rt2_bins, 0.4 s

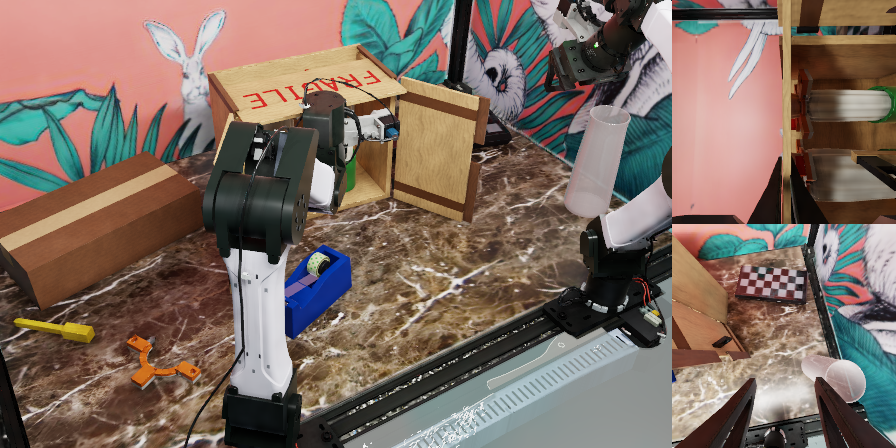R 223 -372 273, 59 -11 -80, -18 -98 0, 63. L 403 -22 248, 87 -50 0, 0 0 -100, 6. Camera -474 480 797, 67 -40 -62, -51 -86 0

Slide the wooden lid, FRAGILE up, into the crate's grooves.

0 128 128 128 128 128 128 89 150 126 126 129 129 129 255
